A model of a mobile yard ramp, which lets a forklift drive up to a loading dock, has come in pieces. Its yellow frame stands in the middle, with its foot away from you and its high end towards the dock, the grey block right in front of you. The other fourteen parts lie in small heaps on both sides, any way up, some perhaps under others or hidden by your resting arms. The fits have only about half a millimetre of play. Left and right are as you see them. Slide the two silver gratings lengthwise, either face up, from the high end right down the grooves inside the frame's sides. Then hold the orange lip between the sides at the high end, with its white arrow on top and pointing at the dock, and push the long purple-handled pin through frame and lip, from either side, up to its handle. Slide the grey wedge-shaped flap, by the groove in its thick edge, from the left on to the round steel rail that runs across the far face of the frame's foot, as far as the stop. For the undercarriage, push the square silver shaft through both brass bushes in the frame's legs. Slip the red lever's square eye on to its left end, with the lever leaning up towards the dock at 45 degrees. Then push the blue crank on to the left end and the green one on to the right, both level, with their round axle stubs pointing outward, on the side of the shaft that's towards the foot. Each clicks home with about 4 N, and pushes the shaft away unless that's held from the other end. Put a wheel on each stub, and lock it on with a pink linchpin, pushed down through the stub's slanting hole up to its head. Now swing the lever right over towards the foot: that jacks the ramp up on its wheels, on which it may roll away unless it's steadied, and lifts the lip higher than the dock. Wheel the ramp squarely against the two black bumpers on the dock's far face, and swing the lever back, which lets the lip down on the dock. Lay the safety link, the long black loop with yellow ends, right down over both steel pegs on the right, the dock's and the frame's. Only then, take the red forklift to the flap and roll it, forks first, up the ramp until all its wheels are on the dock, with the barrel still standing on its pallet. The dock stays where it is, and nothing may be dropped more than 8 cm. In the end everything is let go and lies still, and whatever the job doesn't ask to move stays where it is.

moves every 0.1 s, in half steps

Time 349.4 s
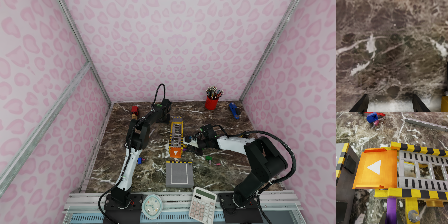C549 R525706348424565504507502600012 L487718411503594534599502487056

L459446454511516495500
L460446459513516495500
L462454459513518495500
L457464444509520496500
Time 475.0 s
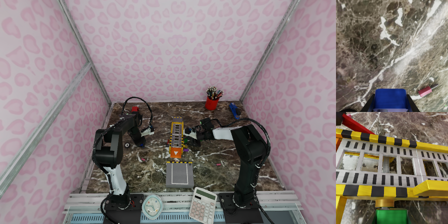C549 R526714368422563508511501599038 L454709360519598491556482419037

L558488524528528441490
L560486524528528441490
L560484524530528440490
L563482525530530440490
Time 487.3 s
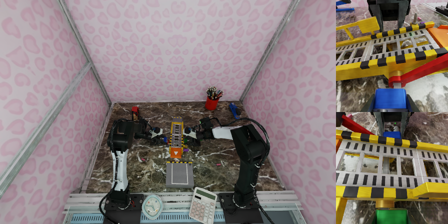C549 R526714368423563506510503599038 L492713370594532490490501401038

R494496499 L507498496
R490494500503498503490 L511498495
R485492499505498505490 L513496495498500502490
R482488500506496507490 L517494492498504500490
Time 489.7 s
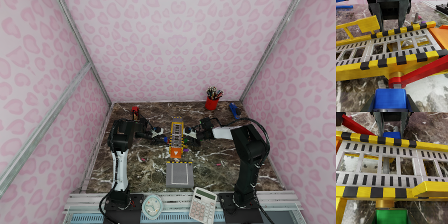C549 R526714368423563506511504599038 L493713371593534489489500401038

R474474502509490512490 L523486483498502490490
R474474502509490512490 L523486483498502490490
R474474502509490512490 L523486485500502490490
R474474502507492513490 L523486485498504490490
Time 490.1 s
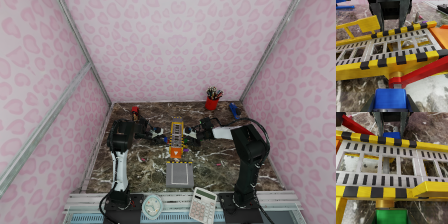C549 R526714368423563506510504599038 L493713370594534491490501400038

R474474502507492513490 L523486485498506490490
R474474502507492513490 L523486485498506490490
R474474502507492513490 L523486485498506490490
R474474502507492513490 L523486485498506490490
R474474502507492513490 L523486485498506490490
R474474502507492513490 L523486485498506490490
R474474502507492513490 L523486485498506490490
R474474502507492513490 L523486485498506490490
R474474502507492513490 L523486485498506490490
R474474502507492513490 L523486485498506490490
R474474502507492513490 L523486485498506490490
R474474502507492513490 L523486485498506490490
R486486501508496507490 L510492492499502494490
R500496500506500501490 L496498501498498498490
R500496500506500501490
R494496499506498501490 L503498497
R489494498506498501490 L509498496
R487494499507498503490 L511496494498500498490
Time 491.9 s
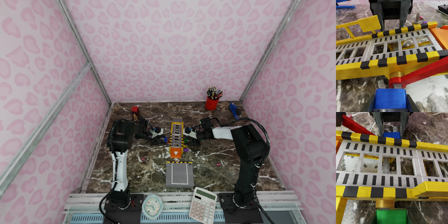C549 R526714368423563506510504599038 L493713370594534492491500400038

R484492499507496503490 L515496493499502496490
R479488498507494505490 L518492490499504494490
R475484497508494508490 L524490487499506494490
R473478498508492510490 L527486484498508492490
R469474497507490513490 L529484481498510490490
R471474498508490517490 L529484481499510494490
R471474500509490521490 L529484483500508498490
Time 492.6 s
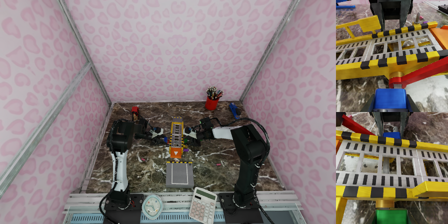C549 R526714368423563506510504599038 L493713370594534492491500400038

R471474500509490521490 L529484483500508498490
R471474498509490521490 L529484483500508498490
R471474498509490512490 L527484484497508488490
R469474497507490505490 L523486485498508480490
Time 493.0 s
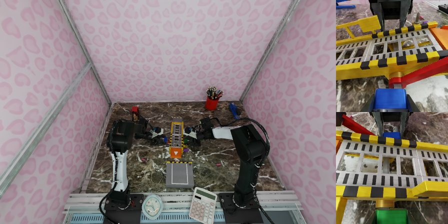C549 R526714368423563506510504599038 L493713370594534492491500400038

R469474497507490505490 L524486487498508480490
R469474497507490505490 L525486484496508482490
R471474498509488512490 L527484484497504486490
R471474500510484516490 L529484481497500488490
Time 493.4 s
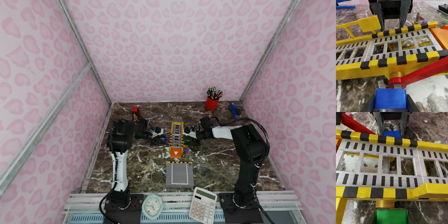C549 R526714368424565505510504599038 L493713370594534492492501400038

R471474500508484517490 L529484481495502489490
R471474500508486517490 L527484484496504491490
R471474498506496517490 L528484486496514493490
R469474497506504517490 L530484485498522492490
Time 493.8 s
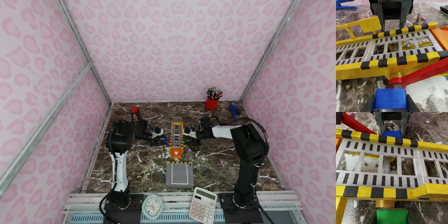C549 R526714368424565504508503600038 L493713370594534493492500400038

R469474497508504517490 L528484488498522490490
R469474497508502517490 L527486484499518488490
R471474498509494514490 L526486480499508488490
R471474500509488512490 L527486482499502488490
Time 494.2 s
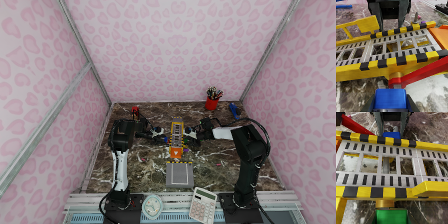C549 R526714368423563507511504599038 L493713371593534489488500401038

R471474500509488512490 L527486482497502488490
R471474500507488513490 L527484484497504488490
R471474500507490515490 L527484484497506488490
R471474500507490515490 L527484484498506490490
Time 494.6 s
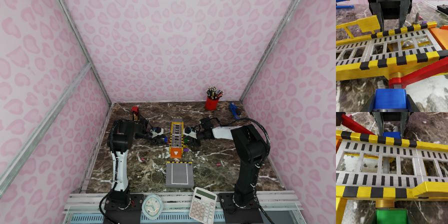C549 R526714368423564506511504599038 L493713370594534491490500401038

R471474500507490515490 L527484482498506490490
R471474500507490515490 L527484482498506490490
R471474500507490515490 L527484482500506490490
R471474500507490515490 L527484484500508490490
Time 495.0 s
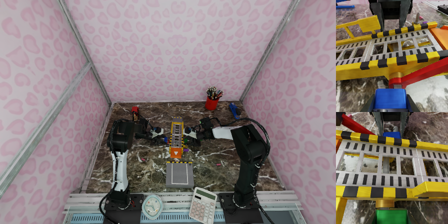C549 R526714368423564506511504599038 L493713370594534491491500400038

R471474500507490515490 L527484484500508490490
R471474500507490515490 L527484484498508490490
R471474500507490515490 L527484484498508490490
R471474500507490515490 L527484484498508490490
R471474500507490515490 L527484484498508490490
R471474500507490515490 L527484484498508490490
R471474500507490515490 L527484484498508490490
R485486499508496508490 L510492492499502494490
R498496498507500505490 L498498498500498498490
R500498498507500503490 L498498500
R495496497507500505490 L503498497
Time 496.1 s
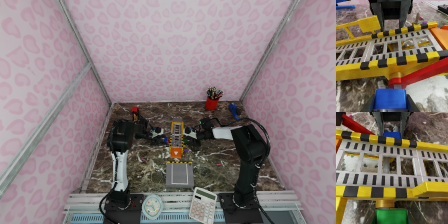C549 R526714368423563506510503599038 L493713370594534491491500400038

R491496498505498503490 L509498496
R487494497505498505490 L513496493500502498490
R485492497505498505490 L515496493
R481488498506496507490 L518494490499504494490
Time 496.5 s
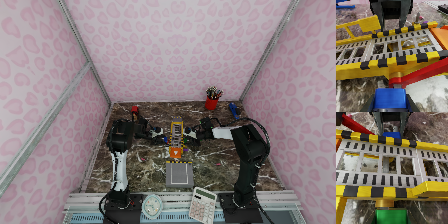C549 R526714368423563506510503599038 L493713370594534492491500400038

R477484497506494509490 L524490487499506494490
R473478498505492513490 L527488484498508492490
R469474497505490515490 L529484481498510490490
R471474498506490519490 L529484481499510494490
R471474498507492523490 L529484481500510498490
R471474498507492523490 L529484481500510498490
R471474498507492523490 L529484481500508498490
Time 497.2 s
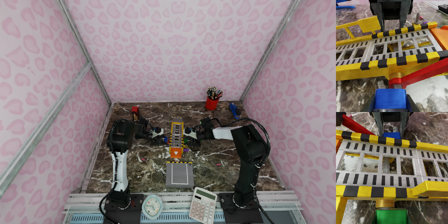C549 R526714368422563507511503599038 L493713370594534492491500400038

R471474498507490513490 L527486484497508488490
R469474497505490505490 L525486484496508480490
R471474496505490505490 L525486484498508480490
R471474498506490507490 L525486484496508480490
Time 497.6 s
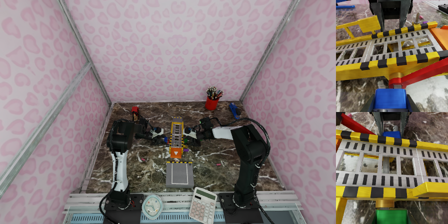C549 R526714368424564506510503599038 L493713370594534492491501400038

R471474498507488513490 L527486484497504484490
R471474500508484519490 L529486481497502488490
R471474500508484519490 L528484480498502490490
R469474499506486519490 L527484482498504492490
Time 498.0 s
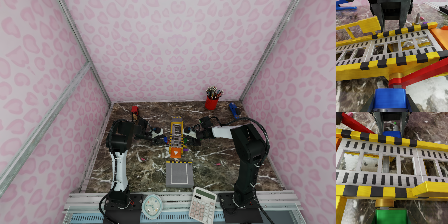C549 R526714368424564505509503600038 L493713370594533494493501400038

R469474497506496519490 L528484486496514493490
R469474497506504517490 L528484486498522492490
R469474497508504517490 L528486486498520492490
R469474497508500517490 L527486484498516490490
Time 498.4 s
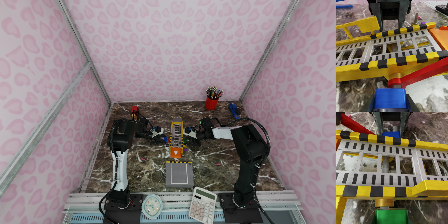C549 R526714368423563507512503599038 L493712370593534489489500401038

R469474499507494515490 L526486480499508488490
R471474498507488513490 L527488482497504488490
R471474498507488513490 L527488482497502488490
R471474498507488513490 L527484482499504488490
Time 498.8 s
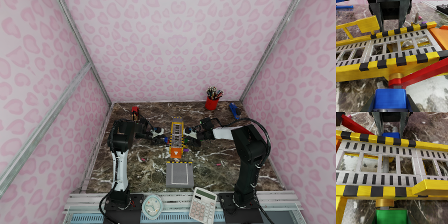C549 R526714368423563507511503599038 L493713370594534490490500401038

R469474499507490515490 L525484484500506490490
R469474499507490515490 L525484484498506490490
R469474499507490515490 L525484482498506490490
R469474499507490515490 L525484482498506490490
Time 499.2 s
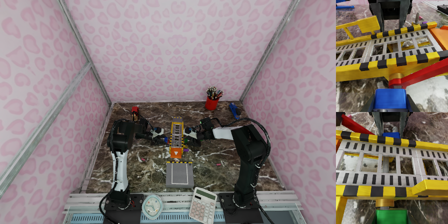C549 R526714368423563506511503599038 L493713370594534491490500400038

R469474499507490515490 L527484482498508490490
R469474499507490515490 L527484482498508490490
R469474499507490515490 L525484484498508490490
R469474499507490515490 L525484482498508490490
R469474499507490515490 L527484482498508490490
R469474499507490515490 L525484484498508490490
R469474501507490515490 L525484482498508490490
R469474499507490515490 L525484482498508490490
R469474499507490515490 L527484482498508490490
R485486499508494507490 L510492492499502494490
R498496498506498501490 L498498500500498498490
R500496498506498501490 L498498500500496498490
R496496499506498501490 L503498497
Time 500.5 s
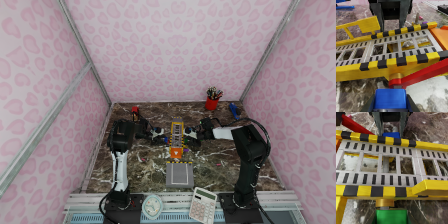C549 R526714368423563506511503599038 L493713370594534491491501400038

R491496498506496501490 L509498494498500498490
R487494499507496503490 L511496495
R483492498505496503490 L515496493
R481488498506494507490 L518492490497504497490
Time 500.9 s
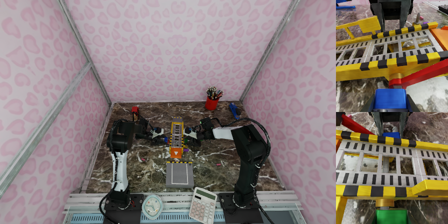C549 R526714368423563506511503599038 L493713370594534492491500400038

R477484497506492509490 L524490489499506494490
R473478498506490511490 L525488484498508492490
R469474497507488513490 L529484481500510490490
R471474498508490517490 L529484483499510494490
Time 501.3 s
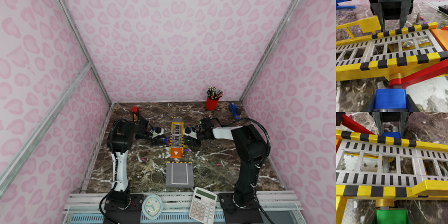C549 R526714368423563506511503599038 L493713370594534492491500400038

R471474498507490521490 L529484483500508498490
R471474498507490521490 L529484483500508498490
R471474498507490521490 L529484483500508498490
R471474496507490513490 L525484484498508490490
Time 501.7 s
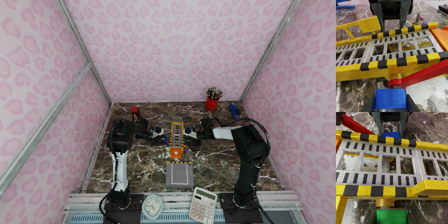C549 R526714368423563506511504599038 L493713370594534492491500400038

R469474497507490505490 L524486487498508480490
R469474497507490505490 L524486487498508480490
R471474496508490507490 L526486486498508482490
R471474498507486513490 L527486484497504486490
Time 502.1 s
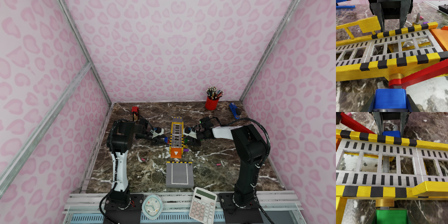C549 R526714368424565505510504599038 L493713370594534492491500400038

R471474498508484519490 L529486481498502490490
R471474498508484519490 L527484482498502490490
R469474499508486519490 L527484484498504492490
R469474497506494519490 L528484486498514492490
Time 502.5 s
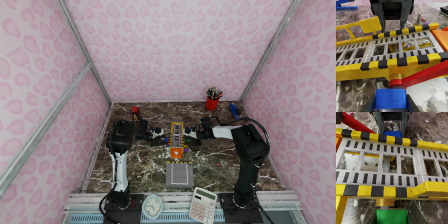C549 R526714368424565504508503600038 L494713370594533494493500400038

R469474497506504517490 L527484484498522492490
R469474497506502517490 L528484486498522492490
R469474497508500517490 L527486484498516490490
R469474499507494515490 L526486480499508488490
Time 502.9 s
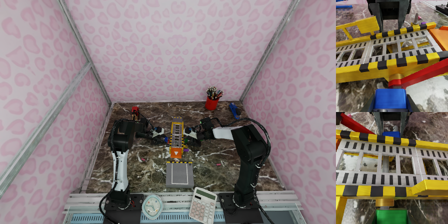C549 R526714368423564506511504599038 L494712370593534489488500401038

R471474498507488515490 L525486482499502488490
R471474498507488515490 L527486482499502488490
R469474499507488515490 L527484484500504490490
R469474499507490515490 L525484484498506490490
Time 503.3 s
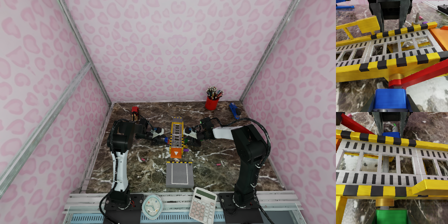C549 R526714368423564506511503599038 L494713370594534491490500400038

R469474499507490515490 L525484484498506490490
R469474499507490515490 L527484484498508490490
R469474499507490515490 L527484484498508490490
R469474499507490515490 L527484482498508490490
R469474499507490515490 L525484484500508490490
R469474499507490515490 L527484484500508490490
R469474499507490515490 L527484484498508490490
R469474499507490515490 L525484484498508490490
R469474499507490515490 L525484484500506490490
R471474498507490515490 L525484484498506490490
R469474499507490515490 L527484484500508490490
R469474499507490515490 L527484482498508490490
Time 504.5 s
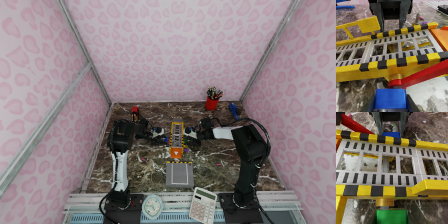C549 R526714368423564506511503599038 L494713370594534491491500400038

R469474499507490515490 L527484482498508490490
R485486499506494509490 L510492492499502494490
R498494498507498503490 L498498500500498498490
R500496498507498503490 L498498500
R496496499507498503490 L503498497
R491494498507496503490 L509498494
R487494499507496505490 L513496493
R485492497507496505490 L515496493499502496490
R481488498506494507490 L518492490499504496490
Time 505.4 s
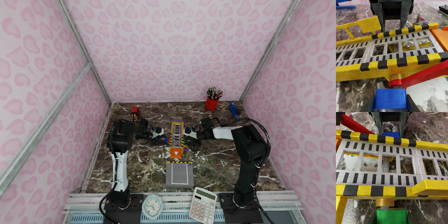C549 R526714368423564506511503599038 L494713370594534492492500400038

R477484497506492509490 L524490487499506494490
R473478498507490513490 L525488484498508492490
R469474497507488515490 L529484481498510490490
R471474498508490519490 L529484481499510494490
R471474498507490523490 L529484483500510498490
R471474498507490523490 L529484483500508498490
R471474498507490523490 L529484483500508498490
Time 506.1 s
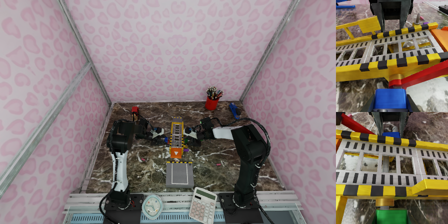C549 R526714368423563506511503599038 L494713370594534492492500400038

R471474498507490513490 L527484484499508488490
R471474496507490505490 L524486487498508480490
R471474498508490507490 L524486487498508480490
R471474498508490507490 L523486485498508482490
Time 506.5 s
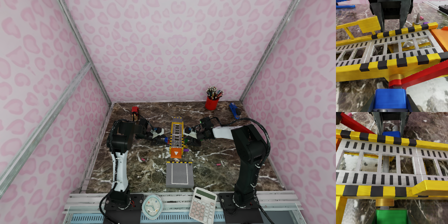C549 R526714368424565505510504599038 L494713370594534492492500400038

R471474498507486513490 L527484482497504486490
R471474498508484519490 L529484481498502490490
R471474498508484519490 L527484482498502490490
R469474499508486519490 L527484484498504490490
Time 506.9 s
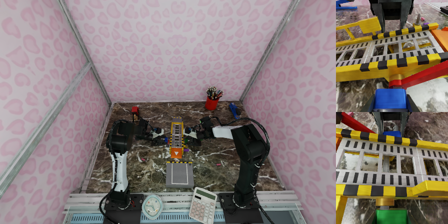C549 R526714368424565504508503600038 L494713370594533494494500400038

R469474497506494519490 L528484486498514492490
R469474497506504519490 L528484486498522492490
R469474497506504519490 L528484486500522492490
R469474497508500517490 L527486484500516490490
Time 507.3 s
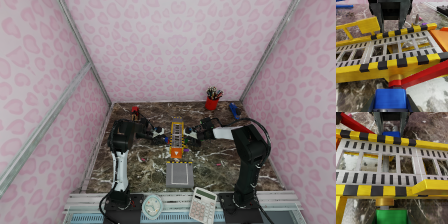C549 R527714368423564507511503599038 L494712370593534490489499401038

R469474499507492515490 L526486480499508488490
R469474499507488515490 L525488482497502488490
R469474499507488515490 L527486482497502488490
R469474499507488515490 L527484484499504488490
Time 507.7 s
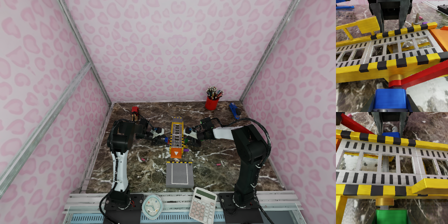C549 R527714368423564506511503599038 L494713370594534491491500400038

R469474499507488515490 L525484484498506490490
R469474499507488515490 L525484484498508490490
R469474499507490515490 L527484482498508490490
R469474499507490515490 L525484484500508490490
